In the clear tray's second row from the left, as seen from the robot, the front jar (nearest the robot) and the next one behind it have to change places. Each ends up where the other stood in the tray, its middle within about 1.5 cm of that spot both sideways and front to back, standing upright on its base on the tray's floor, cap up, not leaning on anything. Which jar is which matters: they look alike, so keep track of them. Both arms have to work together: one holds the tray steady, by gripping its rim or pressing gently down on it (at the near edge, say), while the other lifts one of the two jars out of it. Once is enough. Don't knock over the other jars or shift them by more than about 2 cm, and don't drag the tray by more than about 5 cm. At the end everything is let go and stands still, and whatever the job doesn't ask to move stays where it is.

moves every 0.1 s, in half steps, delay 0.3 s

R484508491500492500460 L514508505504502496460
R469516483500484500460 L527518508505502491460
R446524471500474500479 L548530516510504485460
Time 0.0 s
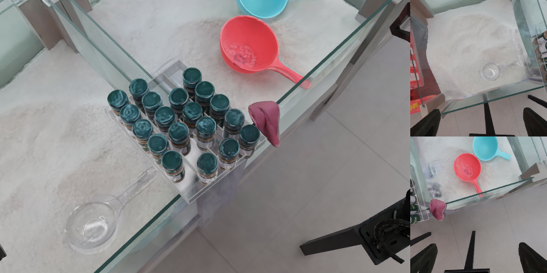C570 R582621344480587545589498545094 L422622260474587542587502549094

R433522464503468500500 L564526522519506485460
R436514467506470502500 L562516523522506487461
R436512467507472504500 L562514526522504487481
R433516467507474504500 L561516530523502486500
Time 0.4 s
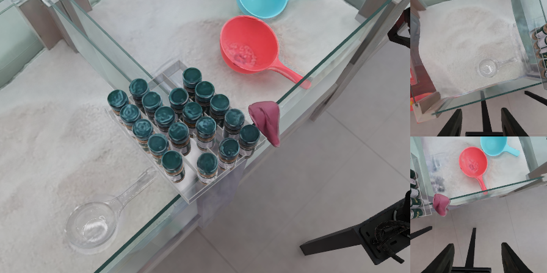C570 R575626340476589539584499555054 L427628261481589541588497547025

R426518463507472504500 L566524532522502485500
R446510476507482504500 L548512527519500488500
R446508479507486504500 L547510528521500489500
R442510478507484504500 L550514531522500487500
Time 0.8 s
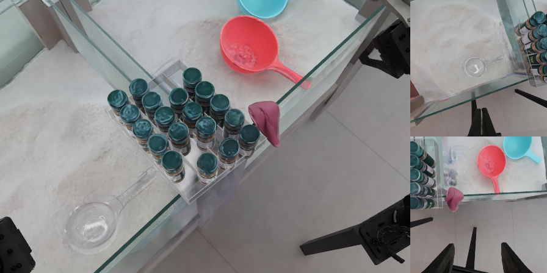C570 R564631333470589533572499569054 L437634263489588547589488544002

R429516466504478504500 L563526529522502485500
R448512478504484504500 L548512524520500486500
R446512479504486504500 L547508528522500487500
R439518478503484503500 L549510533523500486500
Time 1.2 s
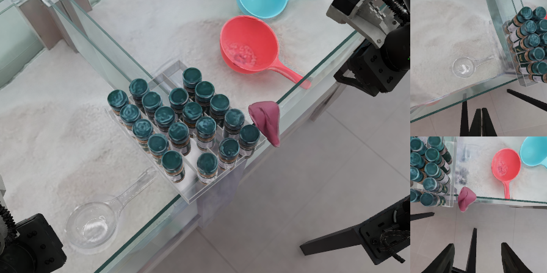C570 R554634328466589529563499578054 L445640266495586551589481541002

R424524468503478503500 L563522535522504485500
R441522479501484501500 L547512528519500488500
R439522481501484501500 L546510530520500486500
R434520478500482503500 L547510534522500485500
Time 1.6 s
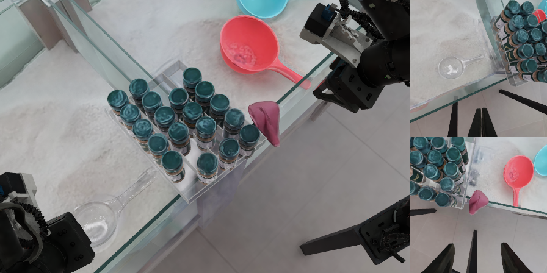C570 R545637322462589526553498585054 L453646269502584555588473538002

R422526468500476503500 L559520533523502483500
R441522476500484503500 L546510530520500486500
R439522475500482503500 L546508533522500485500
R433520473500480503500 L546508538525500484500
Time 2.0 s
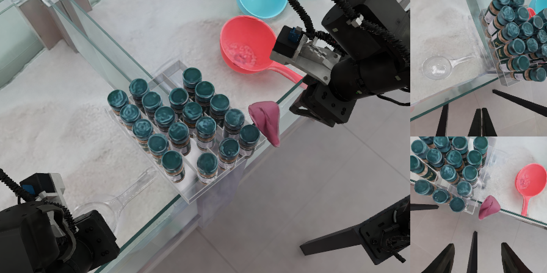C570 R536641318460589521543498590054 L461652272508581558587466536002

R419526462500474503500 L559518539524502482500
R436520473500480503500 L546508533522500485500
R435514474500480506500 L542502537525500484500
R429512471502476507500 L543504541526500483500
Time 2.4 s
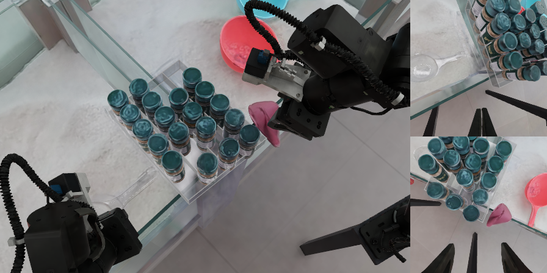C570 R527646313459590516533499594054 L469659274514578561585459533002

R414518461502470507500 L553518542524502482500
R427508467502474507500 L543510536522502485500
R427502470499472510500 L541508542523502483500
R428498473499470513500 L538508545523500483500
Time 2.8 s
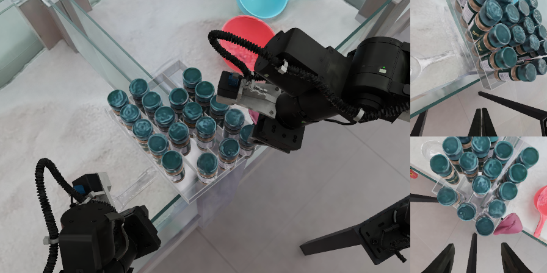C570 R519652308460591511524498597054 L476665277520573565583452529002

R426502469499468510500 L541514542522502482500
R442500472499472510500 L532504534519502485500
R450500475499474510500 L526494534522502485500
R456496480499476510500 L525490533522504485500
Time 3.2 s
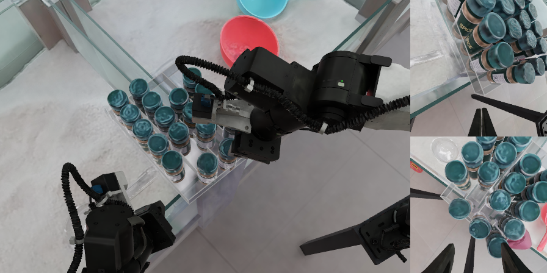C570 R510656305459591506512499599054 L481671281525569568580446526002

R456500480498476509500 L527496527519506485500
R458502478498476509500 L525496523516506488500
R463496481498480509500 L522490520515506489500
R468494482498482509500 L520488520515504489500
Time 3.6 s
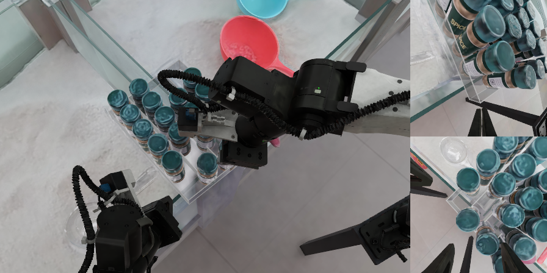C570 R506659303458591502503499600054 L484674283528564571577440523002

R471496485498484509500 L518492519514504491500
R471500485498484509500 L518498516511504491500
R475498486499486507500 L516494512509504492500
R478500486498488506500 L515492510511504494500
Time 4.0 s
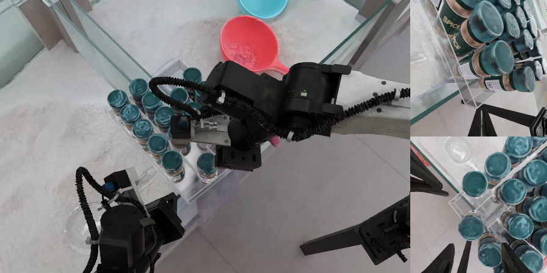C570 R504661302458591499498500600054 L485675285531560573575437520002

R484502485498488506500 L515490510510504495500
R484500485496490504500 L513492509507504495500
R486500485496490504500 L512490508507504495500
R488502487497492503500 L510490506507504495500
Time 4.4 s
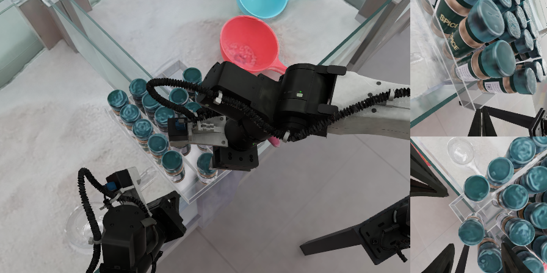C570 R503661302457590499495499600054 L486676286532559574574435519002

R488502487497492503500 L510490506507504495500
R488502487496492502500 L509490505505504497500
R491502486496492502500 L509492505505502497500
R491502486496494502500 L507492504505502497500
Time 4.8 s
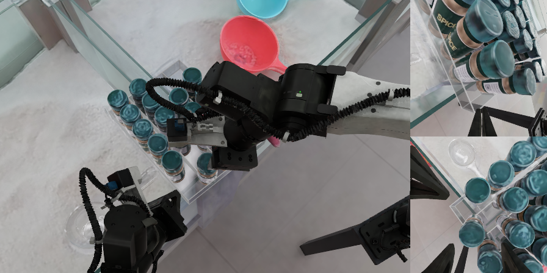C570 R502661302456590498494499600054 L486676287533558574574435518002

R491502486496494502500 L507492504505502497500
R491502486496494502500 L507492504505502497500
R491500486496494502500 L507492504505502497500
R491500486496494502500 L507492504505502497500
R491500486496494502500 L507492504505502497500
R491500486496494502500 L507492504505502497500
R491502486496494502500 L507492504
R491500489497494503500 L506494502
R491498492 L504496501
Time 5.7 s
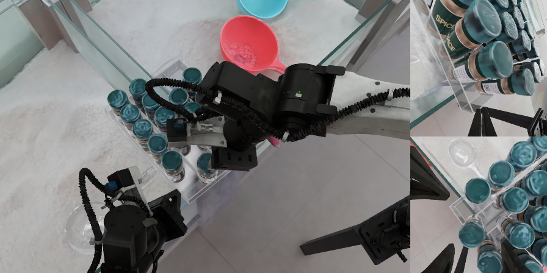C570 R502661301456590498494499600054 L487675287533557575573434518002

R493498493
R494498495
R494498495
R496498496
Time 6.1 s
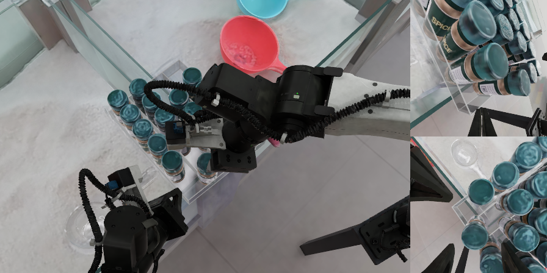C570 R502662301456590497492500600054 L487675287534556576573433516002

R496498496
R496498496
R496498496
R496498496
R496498496
R497498497
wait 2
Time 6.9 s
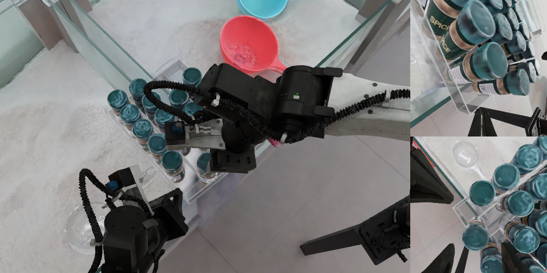C570 R501661300455589496492500600054 L487675287534556576573433516002

hold
R497512497 L505514510
R496522496 L512528519
R498536496 L511540521
R503546497 L505534518
R503544500 L500520518506496500500
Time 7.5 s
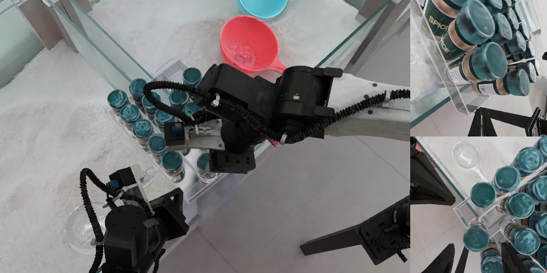C570 R500661300454589496491500600054 L489677288535556575573433516002

R500532500 L498506517507496501500
R500522500 L497504516507496501500
R500520500 L495506512506496502500
R503522500 L493514507503496503500
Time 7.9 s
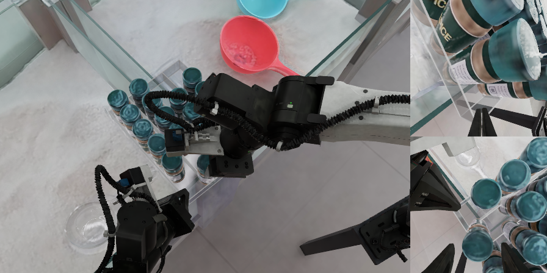C570 R501667299455589496490500600054 L490683289537557573572433516002

R504524498 L493516507
R506520500 L493516507
R506516500 L492520503
R506514500 L491520498497496503500
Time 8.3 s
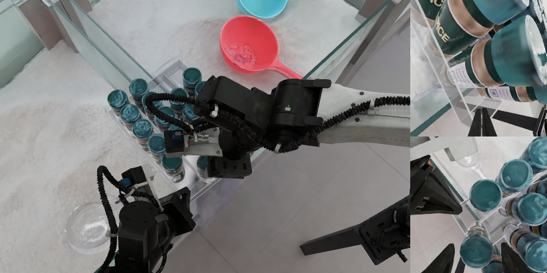C570 R500668299454589496490500600054 L491684290537555575572432514002

R507514498 L491520495495496503500
R507514498 L490520494493496505500
R507514498 L490520494493496505500
R507514498 L490522494493496505500
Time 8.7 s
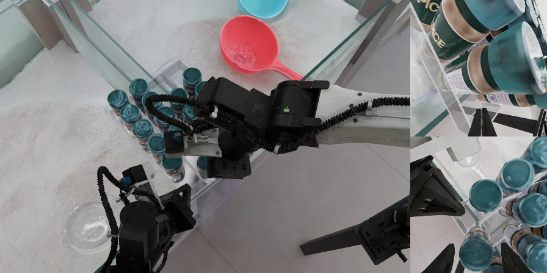C570 R500669300453588496490499600054 L491684291537553576572431512002

R507514498 L490522494493496505500
R507512498 L490522494493496505500
R508512500 L490522494492496503500
R507512498 L491522492492496503500
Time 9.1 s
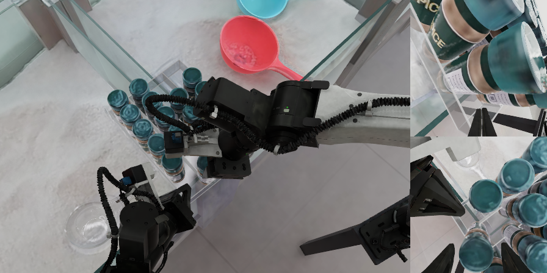C570 R500669300453588496490500600054 L491684292537552576572431512002

R507514498 L491522492492496503500
R507512498 L491522492490496505500
R507512498 L491522492490496505500
R508514500 L491522492490496505500
R508512500 L491522492490496505500
R507512498 L491522492490496505500
R508514500 L491522492492496503500
R508512500 L491520492492496503500
R507512498 L491520492492496503500
R507512498 L491520492492496503500
R507512498 L491520492492496503500
R508512500 L491520492492496503500
R508514500 L491520492492496503500
R507512498 L491520492492496503500
R507510498 L491520492492496503500
R506510500 L491520492493496505500
R506510500 L491520492493496505500
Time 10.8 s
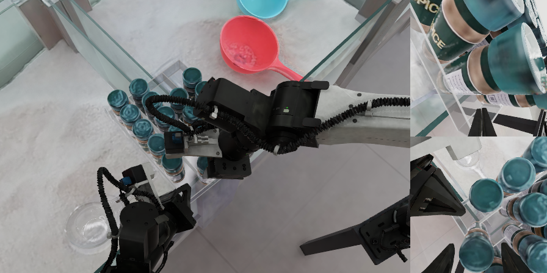C570 R500669299454589496490500600054 L491684292537552577572431512002

R506514500 L491518492493496505500
R506518500 L491518492492496503500
R506518500 L491518492492496503500
R506516500 L491520492492496503500
R506510500500500497477 L491518492492498503500
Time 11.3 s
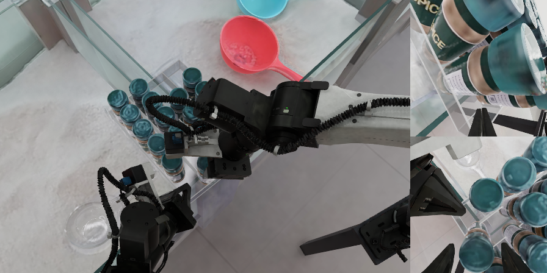C570 R500670299454589496490500600054 L491684292537552577572431512002

R506508500500500497477 L491518492492498503500
R506508500500500497488 L491520492492498503500
R506508500500500497492 L494520492492498503500
R506508500500500497492 L494520492492498503500
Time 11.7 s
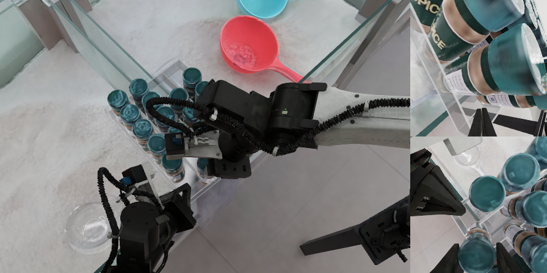C570 R500670299454589496490500600040 L491684292537552577572431512002

R506508500500500497492 L492518491492498503500
R506488500 L491518492492498503500
R506466500 L491520492492498503500
R506438500 L491520492492498503500
R503408500 L494520492492498503500
R497408503 L494518492492498503500
R501406501 L492518491492498503500
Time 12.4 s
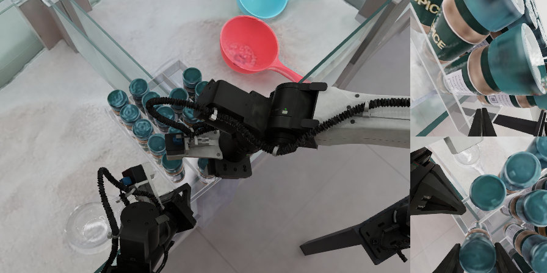C570 R501669299456590495490501600039 L491684292537552577572431512002

R510408498 L491518492492498503500
R510400498 L491520492492498503500
R508396500 L492520491492498503500
R513400498 L494520492492498503500
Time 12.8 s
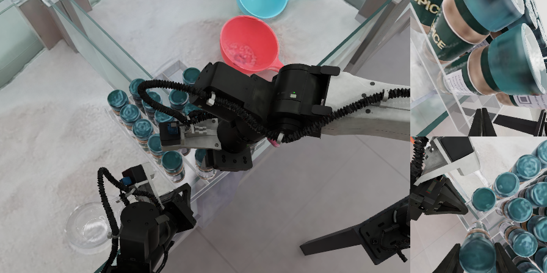C570 R499657300455589495490500600039 L491684292537552577572431512002

R517416496498500493490 L492518491492498503500
R527426500498506493490 L491504489488502511500
R537434501498510493490 L489488488484506518500
R558452522497522495490 L485458487482514529500
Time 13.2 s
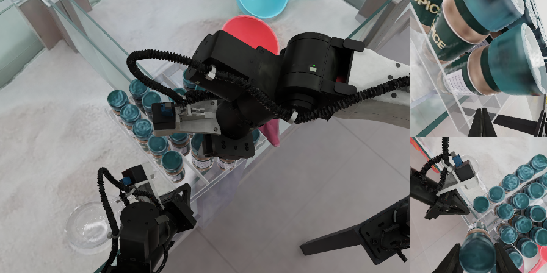C570 R498641300453588496490499600039 L491684292537552577572431512002

R569464546498532496490 L484434485481520537500
R567474549500532497490 L490426494489522530500
R577470561503536503490 L492410500493524529540
R579468562504536504490 L490406502492524530540
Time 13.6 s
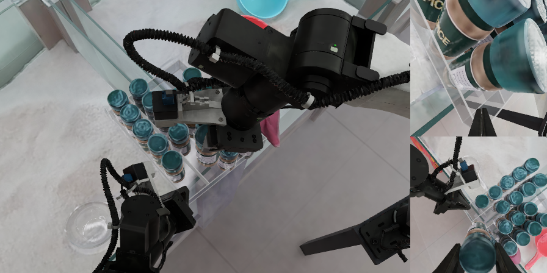C570 R501636300456590496493502600039 L490683290534565569579441517002

R576470562505534507490 L489400506493524529528
R566470564506536508490 L489388522496524529508
R562474560506536508490 L487394526495526530500
R553474555508532509490 L488410529493524529500
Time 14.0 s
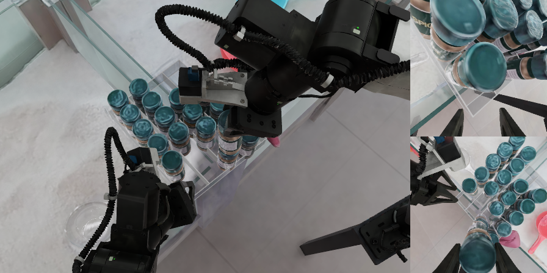C570 R511637309459591501508503600039 L489672291530574559588454513045

R542470549509530511490 L488432543490526529500
R538468542509526511490 L490448556489526530500
R530468535509524511490 L491454561490524529500
R527468530510520509490 L494468561493524529500
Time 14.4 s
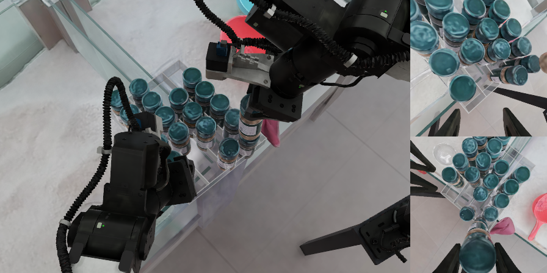C570 R519639316461592505521503598039 L488659296525581552594467506048

R521466524510518509490 L496478553493526529500
R518464522510516509490 L496486550494524524500
R517466520509514511490 L499486534498520517500
R517466520509514511490 L501486525499518516500
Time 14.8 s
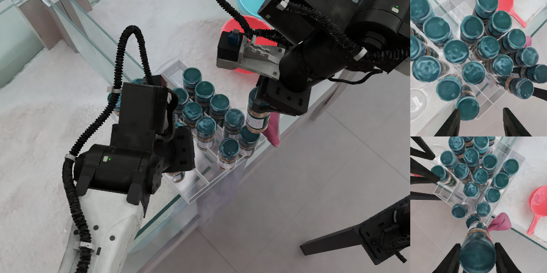C570 R522639318461592508527503596039 L487657307517589542598482499048

R517466517509512511490 L504484522502518515500
R515464516509512511490 L507484531504518514500
R514464515510510509490 L507486528503516511500
R514464515509510508490 L506482524506512508500
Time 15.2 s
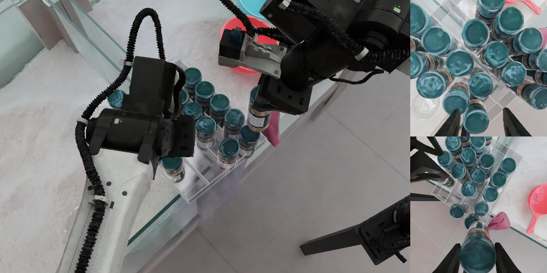C570 R522639319461592509528503596039 L486660311511593535599491492048

R514466515509510508490 L505482521507512507500
R514464515509510508490 L505482521507512507500
R514464515509510508490 L506484524507512504500
R514464515509510508490 L507484522509510502500
